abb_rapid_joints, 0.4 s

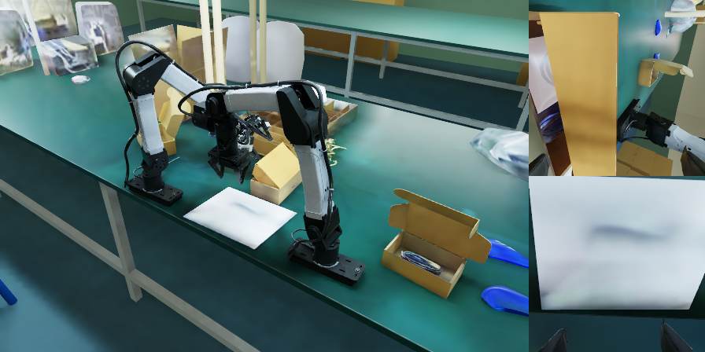R joints 84 104 89 -76 4 83, 44 21 142, 6 -2 -100, 3 -100 2, 63. L joints -25 88 45 -7 55 -46, 249 40 138, -1 -89 -45, 0 -45 89, 92. Camera -732 -579 785, 71 44 -55, 53 -85 0
T_ROB_R: MoveAbsJ [84.3,104.1,89.4,-76.4,4.2,82.7], vmax, fine, tool0;
T_ROB_R: g_MoveTo 63.3;
T_ROB_L: MoveAbsJ [-25.2,88.1,44.8,-7.3,54.6,-46.0], vmax, fine, tool0;
T_ROB_L: g_MoveTo 91.7;

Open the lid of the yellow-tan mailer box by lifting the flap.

T_ROB_R: g_MoveTo 62.4;
T_ROB_L: MoveAbsJ [-25.2,88.2,44.3,-6.7,54.7,-46.6], vmax, fine, tool0;
T_ROB_L: g_MoveTo 91.8;
